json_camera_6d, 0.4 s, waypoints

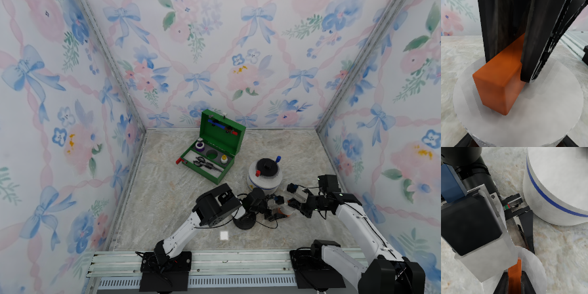R 313 251 817, -54 26 80, 48 -69 54, 12. L 301 298 879, 97 19 17, -4 78 -62, 64. Camera 902, 1 -61 -79
{"right": {"position": [0.313, 0.251, 0.817], "rotation": [-0.692, -0.679, -0.244, 0.482, -0.687, 0.544], "gripper": 0.012}, "left": {"position": [0.301, 0.298, 0.879], "rotation": [0.252, -0.592, -0.765, -0.039, 0.784, -0.620], "gripper": 0.064}}

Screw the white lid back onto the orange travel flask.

{"right": {"position": [0.314, 0.251, 0.817], "rotation": [-0.554, -0.820, -0.145, 0.702, -0.554, 0.447], "gripper": 0.000}, "left": {"position": [0.301, 0.298, 0.879], "rotation": [0.252, -0.586, -0.770, -0.042, 0.788, -0.614], "gripper": 0.058}}
